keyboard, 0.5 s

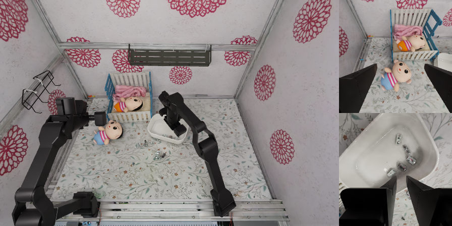R 9 767 518, -3 100 5, 57 6 -82, 17. L -372 594 471, 1 63 77, 100 -1 0, 86. Camera 881, 0 77 63, 100 0 0

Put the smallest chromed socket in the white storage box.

R> a52 f15 s24 i1 q8 l1
